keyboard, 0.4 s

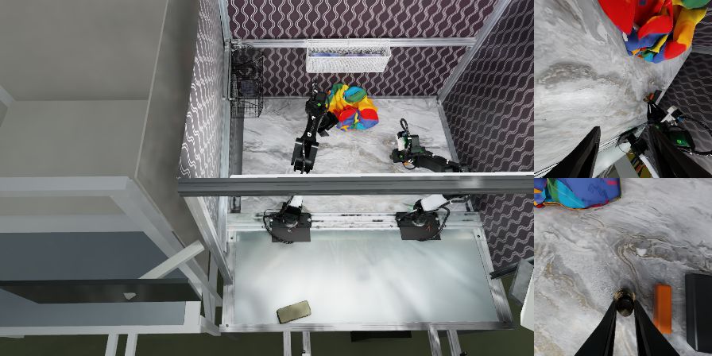R 654 1536 931, -9 81 58, 99 0 14, 23. L 319 1417 997, 59 81 8, 73 -57 39, 62. Camera 1592, 0 89 46, 100 0 0

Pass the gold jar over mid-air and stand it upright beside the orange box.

R> x5
